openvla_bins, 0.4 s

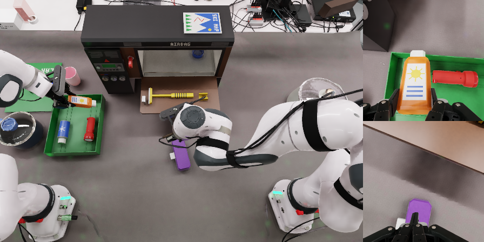R -12 66 944, -13 22 97, 90 -39 21, 0. L -498 -95 990, 31 31 90, 13 92 -36, 51. Camera 1049, 3 -39 -92

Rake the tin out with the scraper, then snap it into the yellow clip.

137 91 119 133 104 91 0 116 137 166 127 132 140 93
